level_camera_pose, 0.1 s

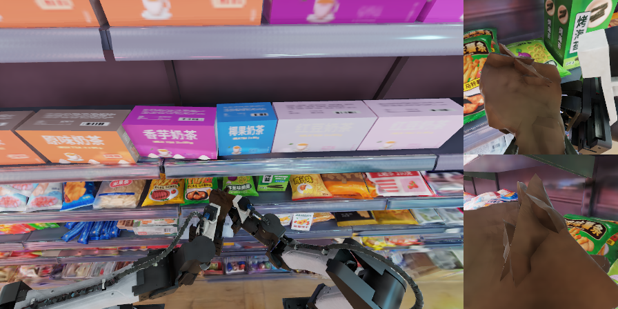R -24 619 338, -79 -5 61, 61 0 79, 6. L -45 577 261, 36 35 86, 92 1 -39, 32. Camera 731, 0 73 69, 100 0 0
R494655334421495561561500579006 L489644315536535586592501461032

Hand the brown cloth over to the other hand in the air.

R494655334421495561561500579000 L489644315536535586592502461028
